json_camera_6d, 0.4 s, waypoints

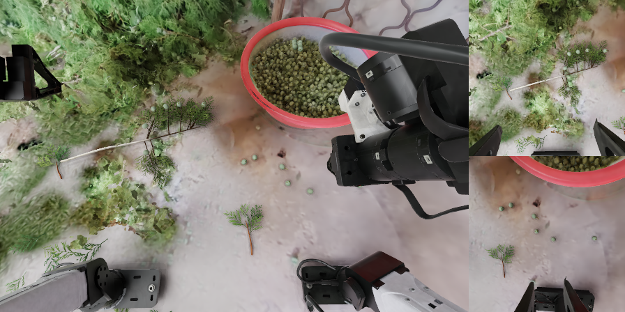R 175 13 373, -4 11 99, 100 -9 5, 28. L -301 -96 317, 0 -5 100, 100 -3 0, 92. Camera 564, 1 -41 -91
{"right": {"position": [0.175, 0.013, 0.373], "rotation": [-0.089, -0.990, 0.106, 0.995, -0.085, 0.045], "gripper": 0.028}, "left": {"position": [-0.301, -0.096, 0.317], "rotation": [-0.029, -0.998, -0.050, 1.000, -0.029, 0.002], "gripper": 0.092}}

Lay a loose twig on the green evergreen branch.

{"right": {"position": [0.076, 0.118, 0.427], "rotation": [-0.103, -0.973, 0.208, 0.994, -0.096, 0.046], "gripper": 0.028}, "left": {"position": [-0.301, -0.096, 0.317], "rotation": [-0.029, -0.998, -0.050, 1.000, -0.029, 0.002], "gripper": 0.092}}
